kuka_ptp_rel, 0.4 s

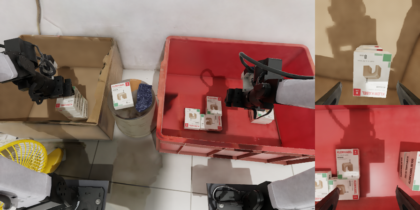R joints -6 103 45 -12 1 -1, 346 -298 141, 36 -4 -93, -10 -100 1, 84. L joints 19 104 59 -32 3 8, 342 373 178, 25 4 -97, 19 -98 1, 83. Camera 46 6 730, 43 1 -90, 3 -100 0

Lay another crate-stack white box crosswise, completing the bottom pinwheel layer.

R: PTP_REL {A1 -10.84, A2 -0.46, A3 6.85, A4 -12.77, A5 -3.02, A6 -10.00}
R: GRIP(84.1)
L: GRIP(83.8)
